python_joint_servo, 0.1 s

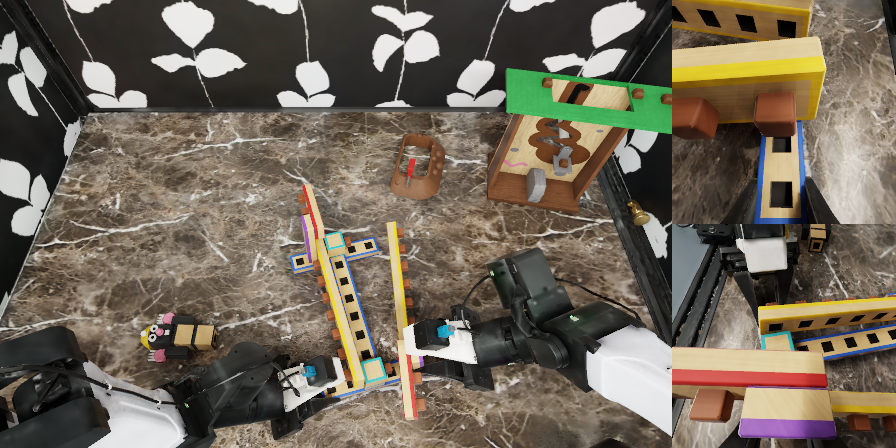R joints 23 68 30 -28 -46 -60, 164 -105 92, -2 77 -63, 100 3 1, 31. L joints -55 94 9 50 16 12, 138 23 13, 22 -80 -56, -97 -26 0, 31. Camera 1 5 712, 53 1 -85, 0 -100 -1
right.servo_j([0.394, 1.189, 0.516, -0.488, -0.801, -1.052])
right.gripper.move(0.031)
left.servo_j([-0.958, 1.642, 0.154, 0.867, 0.282, 0.204])
left.gripper.move(0.031)

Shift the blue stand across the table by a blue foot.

right.servo_j([0.414, 1.187, 0.510, -0.465, -0.790, -1.036])
right.gripper.move(0.000)
left.servo_j([-0.962, 1.640, 0.156, 0.875, 0.277, 0.204])
left.gripper.move(0.000)
